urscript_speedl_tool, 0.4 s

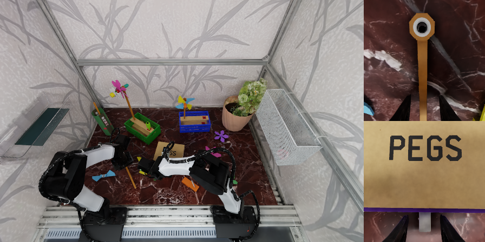R -94 840 363, 7 86 50, 99 1 -15, 42. L -333 864 390, -8 99 14, 84 -1 55, 35. Camera 878, 0 76 65, 100 0 0

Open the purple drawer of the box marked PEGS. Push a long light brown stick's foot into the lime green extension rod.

speedl(in_tool([-0.001, 0.001, 0.001, -0.02, 0.00, -0.01]), a=5) # right
rq_move(255) # right
speedl(in_tool([0.002, -0.002, 0.000, 0.01, 0.00, 0.02]), a=5) # left
rq_move(255) # left
